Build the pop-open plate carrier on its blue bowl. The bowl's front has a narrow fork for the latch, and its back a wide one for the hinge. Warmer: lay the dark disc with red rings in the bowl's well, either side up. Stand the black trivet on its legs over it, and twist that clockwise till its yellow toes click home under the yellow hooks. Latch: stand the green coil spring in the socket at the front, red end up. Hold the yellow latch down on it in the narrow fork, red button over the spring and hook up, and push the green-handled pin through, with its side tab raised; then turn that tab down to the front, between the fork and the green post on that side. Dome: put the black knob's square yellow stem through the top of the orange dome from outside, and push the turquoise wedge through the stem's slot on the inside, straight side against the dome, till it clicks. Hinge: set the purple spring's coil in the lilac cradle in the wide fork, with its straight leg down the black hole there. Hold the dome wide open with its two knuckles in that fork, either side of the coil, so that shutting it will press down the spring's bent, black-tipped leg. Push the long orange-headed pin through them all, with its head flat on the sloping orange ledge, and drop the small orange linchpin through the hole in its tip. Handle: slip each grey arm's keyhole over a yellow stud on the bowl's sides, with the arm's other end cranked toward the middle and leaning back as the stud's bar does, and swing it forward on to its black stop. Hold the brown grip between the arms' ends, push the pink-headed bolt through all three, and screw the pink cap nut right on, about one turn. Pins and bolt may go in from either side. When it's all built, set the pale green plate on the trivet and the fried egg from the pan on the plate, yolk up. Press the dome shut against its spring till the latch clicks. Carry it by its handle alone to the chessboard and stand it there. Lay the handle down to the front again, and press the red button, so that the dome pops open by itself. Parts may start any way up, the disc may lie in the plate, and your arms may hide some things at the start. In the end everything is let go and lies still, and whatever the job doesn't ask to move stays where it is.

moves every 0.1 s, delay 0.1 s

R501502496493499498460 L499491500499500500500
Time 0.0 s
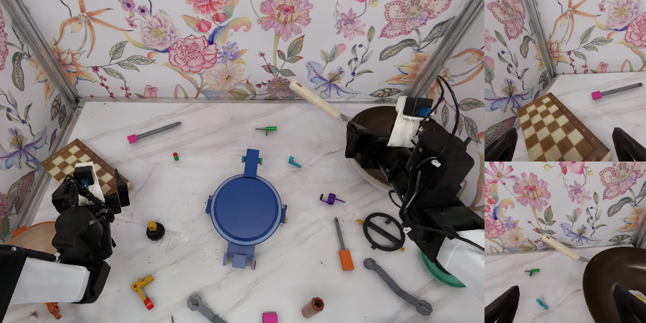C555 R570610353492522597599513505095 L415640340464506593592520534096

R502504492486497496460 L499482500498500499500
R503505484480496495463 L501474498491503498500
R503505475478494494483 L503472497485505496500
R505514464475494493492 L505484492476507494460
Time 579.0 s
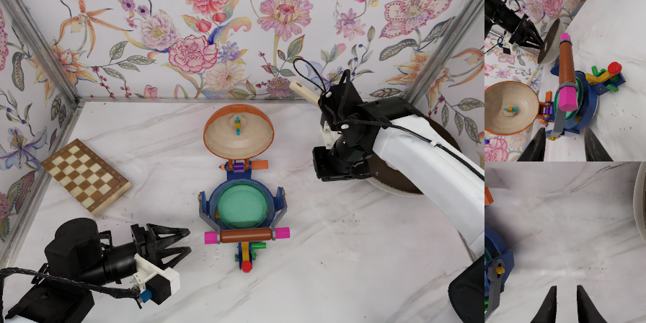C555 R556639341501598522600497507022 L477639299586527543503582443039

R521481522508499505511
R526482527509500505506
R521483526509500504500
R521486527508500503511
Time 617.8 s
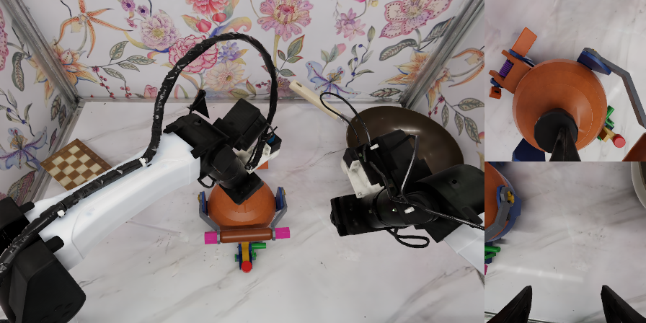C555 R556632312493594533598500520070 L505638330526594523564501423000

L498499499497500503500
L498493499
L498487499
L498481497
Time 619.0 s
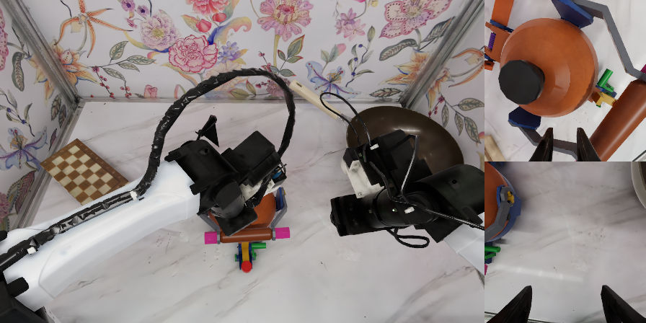C555 R556632312493594533598500520070 L499638314508595529550521416027

L513461493534514493511
L514464492534514493517
L515465491533513493512
L515469490532513493506
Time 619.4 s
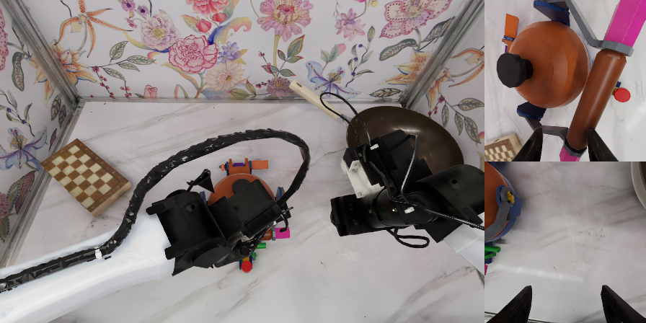C555 R556632312493594533598500520070 L498638306509587549533544417048

L516469491532513492500
L516471491532512491500
L518471493531512490500
L519468500524508488500
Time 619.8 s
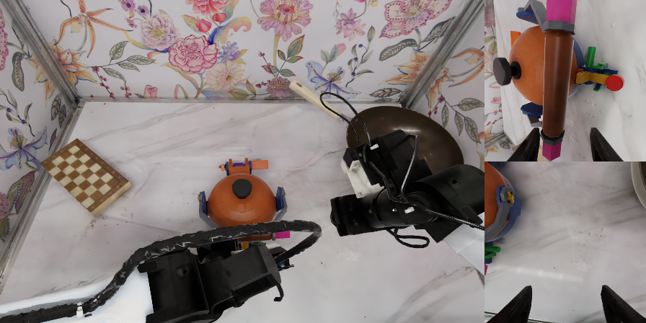C555 R556632312493594533598500520070 L497642297511575566514564425051

L521469504523507487500
L522470505521507486500
L520474503521507487500
L522473504520508487500
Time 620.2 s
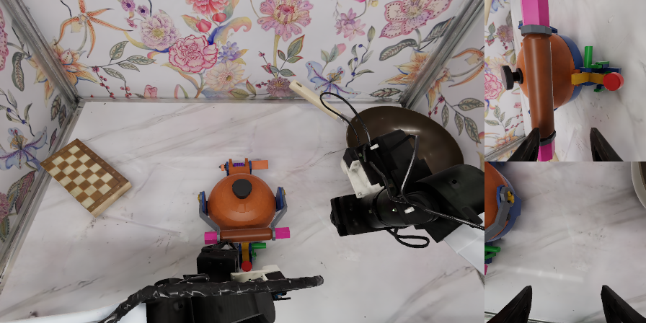C555 R556632312493594533598500520070 L497645295515564576503576435051

L523469508519508486500
L524467510518508485500
L524465509516507484500
L524463510513505483500
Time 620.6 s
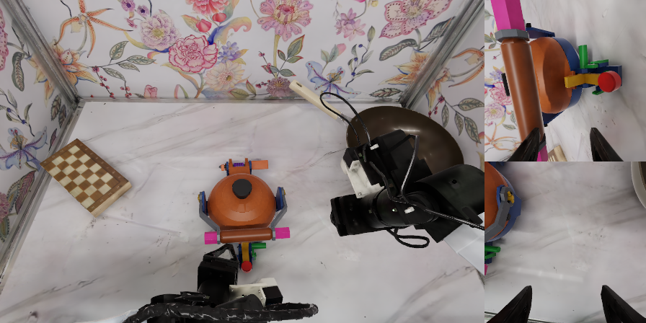C555 R556632312493594533598500520070 L497650295519554582493584447051

L524462511509503482500
L522463511507501482500
L520465509506501483500
L518466508505500483500
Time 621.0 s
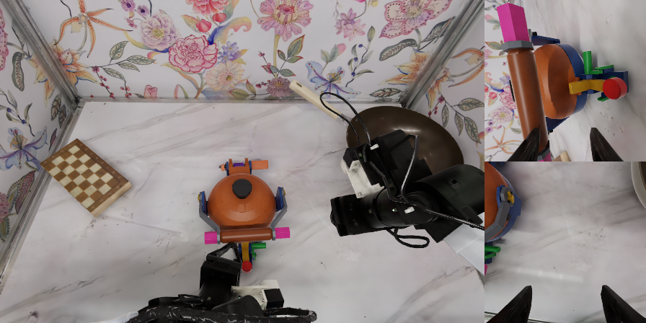C555 R556632312493594533598500520070 L498649296523550583492586450051

L518466508505500483500
L517466508505499483500
L517466508504499483500
L517467508504499484500
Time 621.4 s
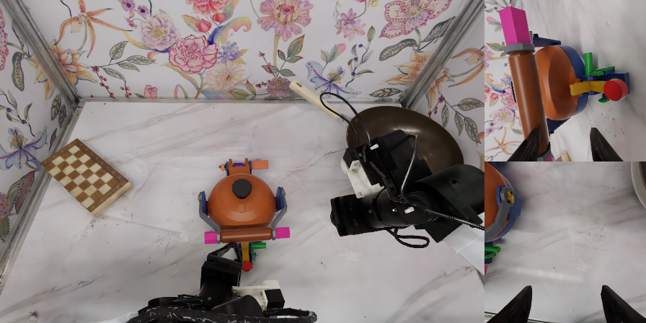C555 R556632312493594533598500520070 L499648296524549584492587451051

L516469507504499484500
L514472506504499486500
L510485500502501492500
L505498498
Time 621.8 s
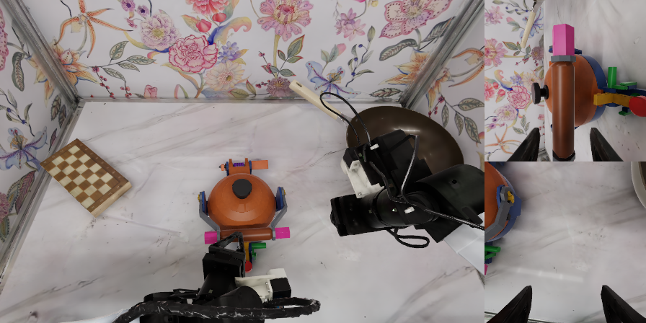C555 R556632312493594533598500520070 L502640299528543586505589454051

L502504497
L501505497
L500505497
L500505498
L500504498
L500504498
L499504499
L499504499
L499504499
L499504499
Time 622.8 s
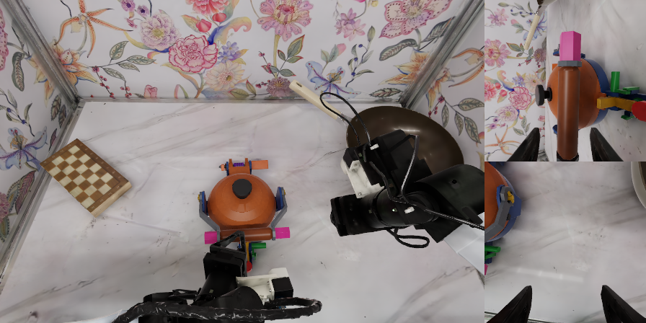C555 R556632312493594533598500520070 L503639299529542586506589455051

L500503499
L500502500
hold
hold
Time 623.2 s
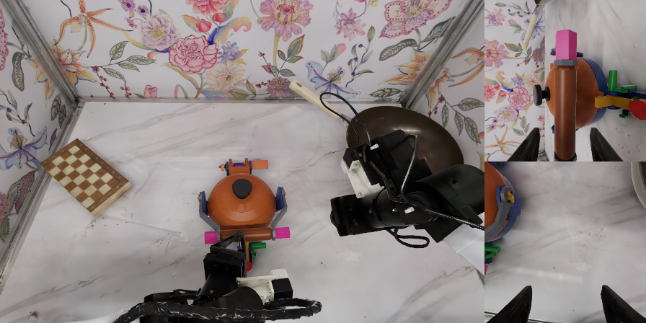C555 R556632312493594533598500520070 L503640299529543586505589454051

hold
L508498505501502497500
L516497509501505495500
L517497508501505495500
L512499513502503496500
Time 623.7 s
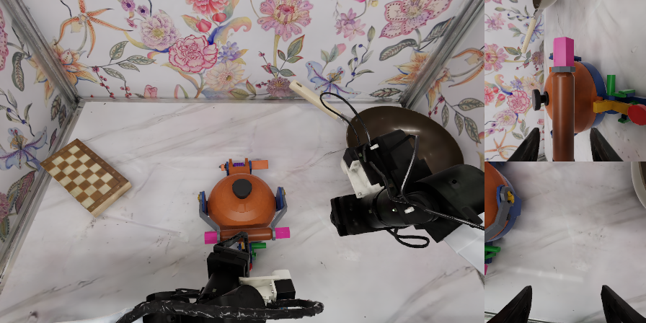C555 R556632312493594533598500520070 L506641300532543584504588454051

L508500514502501497500
L505500513501500497500
L504502512501499498495
L503501510501499498495
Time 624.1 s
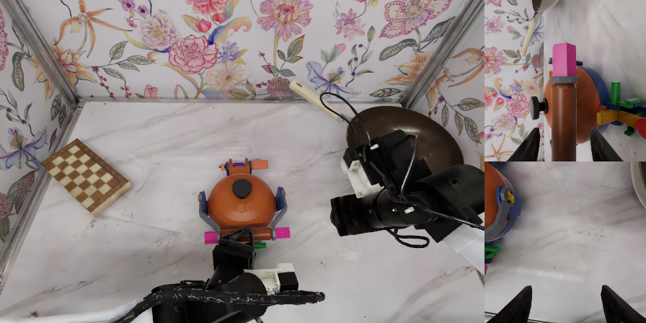C555 R556632312493594533598500520070 L507642302533543584504589454050

L503502511
L502499509
L501498509501499498495
L501499509501498499495
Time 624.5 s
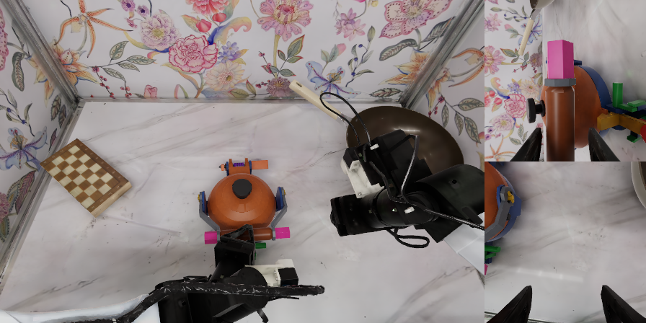C555 R556632312493594533598500520070 L507644305532543585504589454046

L500500508
L500499507501498499495
L500496506501498498495
L500495506501498498495
